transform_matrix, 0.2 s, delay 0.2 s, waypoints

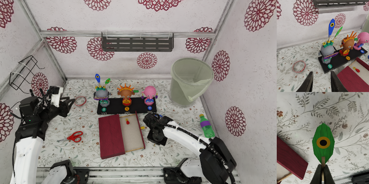R 168 -171 70, 7 0 -100, -42 -91 -3, 4. L 298 286 306, 87 -37 -34, -39 -92 0, 30. Camera -134 -58 887, 64 -1 -77, -1 -100 1
right matrix: 0.904 -0.422 0.069 0.168 -0.423 -0.906 0.003 -0.171 0.062 -0.032 -0.998 0.070; gripper: 0.004
left matrix: 0.314 -0.389 0.866 0.298 -0.127 -0.921 -0.367 0.286 0.941 0.005 -0.339 0.306; gripper: 0.030

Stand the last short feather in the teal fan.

right matrix: 0.919 -0.212 0.333 0.190 -0.216 -0.976 -0.023 -0.135 0.330 -0.051 -0.943 0.139; gripper: 0.000
left matrix: 0.316 -0.395 0.863 0.298 -0.130 -0.919 -0.373 0.287 0.940 0.006 -0.341 0.305
